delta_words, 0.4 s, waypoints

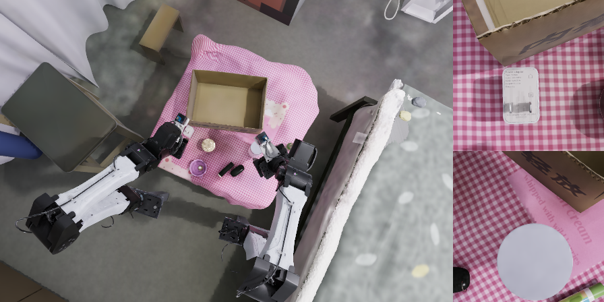R 134 799 111, -30 85 43, 84 2 54, 71. L -168 842 180, 26 86 44, 87 0 -50, 44. Camera 930, 0 99 16, 100 0 0

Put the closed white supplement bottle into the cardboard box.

R right 1 away 1 tipaway 0 open 1 L right 1 up 8 away 8 tipaway 1 ccw 1 open 1
